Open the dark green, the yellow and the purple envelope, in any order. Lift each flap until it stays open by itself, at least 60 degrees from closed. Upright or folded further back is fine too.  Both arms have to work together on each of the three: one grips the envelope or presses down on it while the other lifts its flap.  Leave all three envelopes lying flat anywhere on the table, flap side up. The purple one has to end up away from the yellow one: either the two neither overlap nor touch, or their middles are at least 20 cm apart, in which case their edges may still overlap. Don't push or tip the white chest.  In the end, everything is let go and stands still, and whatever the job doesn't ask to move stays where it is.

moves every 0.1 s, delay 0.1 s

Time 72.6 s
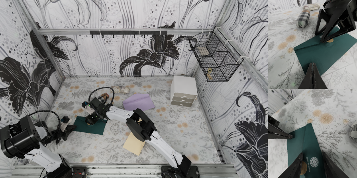C550 R422717361430571508541532585052 L402718348556553563575500433000

R504501495476501500500 L497510495495498503500
R504501499479502500500 L497510495494498503500
R500489505490503501514 L497510495494498503500
R495477510500503503514 L497510495494498503500
R496478510504503502509 L497510495494498503500
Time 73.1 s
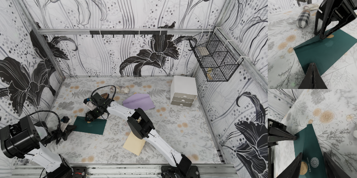C550 R421715362428569492540550577060 L402718348556553563575500433000

R497478509512503501514 L497510495494498503500
R496476508520502501514 L497510495494498503500
R499479508526503499515 L497510495494498503500
R501481509529503498508 L497510495494498503500
R502483511530503499507 L497510495494498503500
